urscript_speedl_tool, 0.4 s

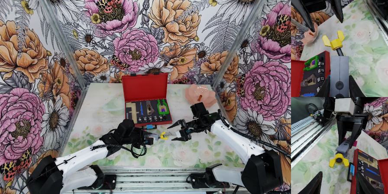R 146 682 328, -88 46 -11, -34 -45 82, 58. L 29 719 326, 82 50 28, -6 55 -83, 30. Camera 881, 1 76 65, 100 -1 0

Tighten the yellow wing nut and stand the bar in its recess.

speedl(in_tool([0.001, 0.000, 0.050, 0.00, 0.00, 0.00]), a=5) # right
rq_move(94) # right
speedl(in_tool([0.000, 0.000, 0.000, 0.00, 0.00, 0.00]), a=5) # left
rq_move(255) # left
